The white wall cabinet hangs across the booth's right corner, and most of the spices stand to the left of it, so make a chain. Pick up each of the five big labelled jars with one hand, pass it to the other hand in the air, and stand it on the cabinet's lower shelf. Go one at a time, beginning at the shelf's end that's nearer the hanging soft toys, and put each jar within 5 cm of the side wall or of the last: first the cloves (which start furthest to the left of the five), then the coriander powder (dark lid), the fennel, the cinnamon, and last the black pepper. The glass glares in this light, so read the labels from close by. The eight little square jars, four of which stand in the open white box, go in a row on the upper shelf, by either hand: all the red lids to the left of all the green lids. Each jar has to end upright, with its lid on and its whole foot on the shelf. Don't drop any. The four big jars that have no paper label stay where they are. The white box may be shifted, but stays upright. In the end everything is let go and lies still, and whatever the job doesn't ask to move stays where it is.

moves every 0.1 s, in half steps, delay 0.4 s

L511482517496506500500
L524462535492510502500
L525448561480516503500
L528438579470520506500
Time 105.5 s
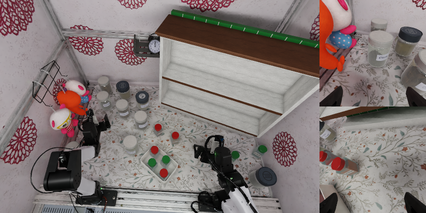C556 R558716332473560576590543497094 L413718379486531594598493517093

L519460553472518506500
L498496540466516506500
L484534531460516504500
L476530539462516504500
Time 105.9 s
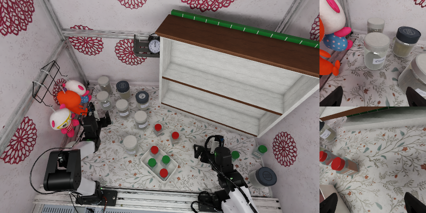C556 R558716332473560576590543497094 L415711388490536593599495513093

L474508536474514503500
L490506529482514503500
L499514524488512503500
L503518524490510503500
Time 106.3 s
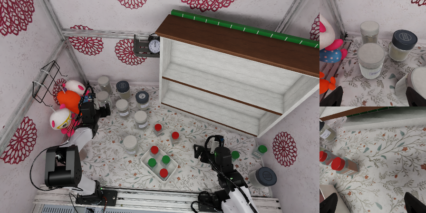C556 R558716332473560576590543497094 L412709397495550586600498507093

L501512522494508502500
L497500524498506502500
L497494526500506502500
L495494526
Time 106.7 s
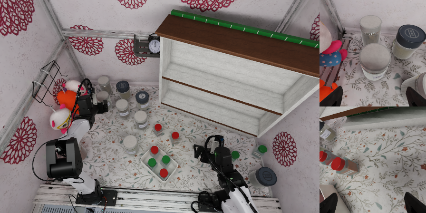C556 R558716332473560576590543497094 L411713400498557582600499503093

L495496526
L495494520
L497490516
L497486512
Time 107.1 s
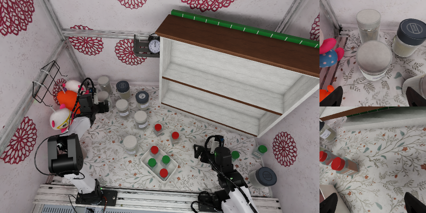C556 R558716332473560576590543497094 L411714402499558581600500501093

L497484512
L497484512
L497484512
L497488510
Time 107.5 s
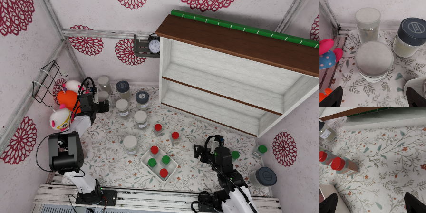C556 R558716332473560576590543497094 L411715403499559581600500501093

L498496504
hold
hold
hold
hold
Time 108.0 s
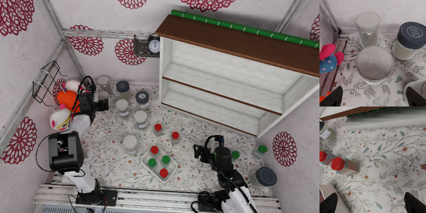C556 R558716332473560576590543497094 L411713404500558582600500500093

L503502516502500502500
L506506530504502502500
L507520548
L505526554506500504500
L505524550506498504500
L506516544506498504500
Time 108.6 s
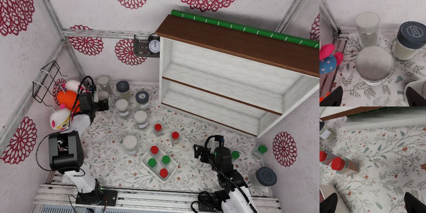C556 R558716332473560576590543497094 L411714406500558581600500500093

L506506540508498504500
L502500538508498504500
L500500532508498504500
L501500524506498502500
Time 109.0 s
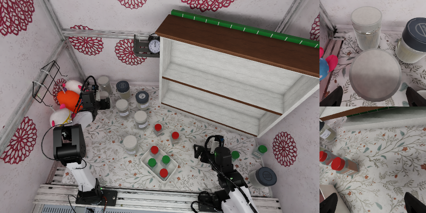C556 R558716332473560576590543497094 L411722412501559580600500499093

L501502520
L499502518502498502500
L499504518
L499506516502498500500
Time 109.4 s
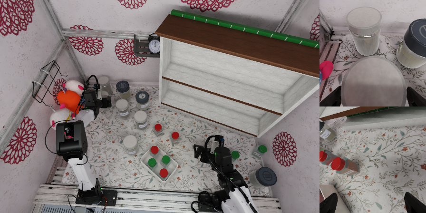C556 R558716332473560576590543497094 L411724417501558581600500499093

L500508508
L500504506
L500498506
L502496506
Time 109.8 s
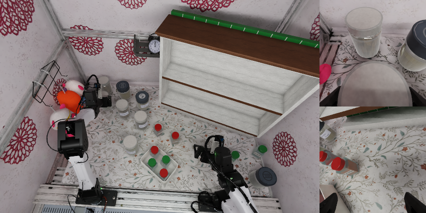C556 R558716332473560576590543497094 L411725419501558581600500499093

L502496506
L502496506
L500496504
L500496504
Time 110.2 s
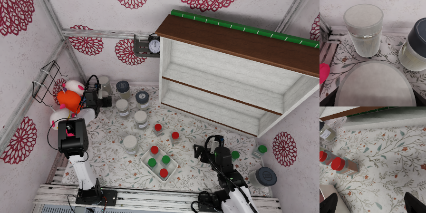C556 R558716332473560576590543497094 L411726419501558581600500499093

L500496502
hold
hold
hold
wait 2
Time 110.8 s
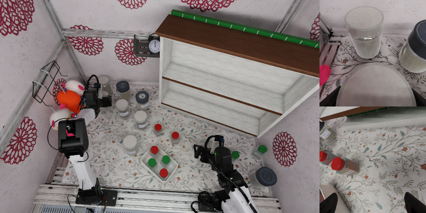C556 R558716332473560576590543497094 L410725420500557582600501499093

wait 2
R494504500502498498500 L500502500498500500472
R490508499504494496500 L500502498498500500472
R480500503510490495500 L500500500498500500486
R472492508516486493500 L500500500498500500487
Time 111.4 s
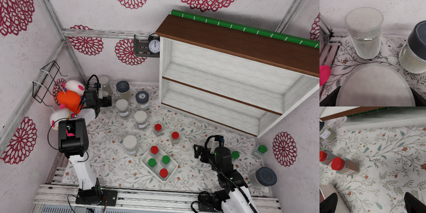C556 R558716332473560576590543497094 L411725420500557582600501499087

R461478512524482491500 L500478496498500500487
R457472516528478490500 L502454492
R455470519532478490500 L504426492498502498490
R457466520533478490500 L508398492500504498490
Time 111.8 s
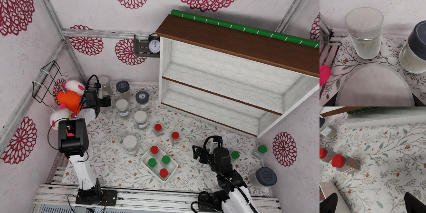C556 R555717331469559575590542504094 L411725420500557582600501499080

R469472518528486492500 L508400494
R473468518526488495500 L516382495510510499490
R473470518526488495500 L526376491510516499490
R471472516526486495500 L531378488508520498490
